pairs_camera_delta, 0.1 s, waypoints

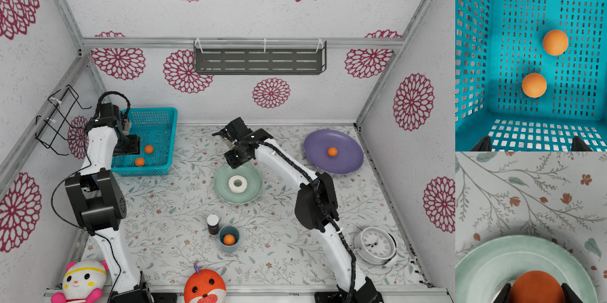R 23 35 977, -26 27 93, 81 -47 36, 38. L -370 -2 951, -6 27 96, 99 -8 9, 62. Camera 880, 0 -63 -78

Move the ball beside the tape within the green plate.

R: position x=+5 y=+28 z=+42 rotation rx=-2.4 ry=+1.5 rz=-0.7 grip=-6 | L: position x=-4 y=+8 z=+22 rotation rx=-4.9 ry=+2.1 rz=-0.1 grip=-1
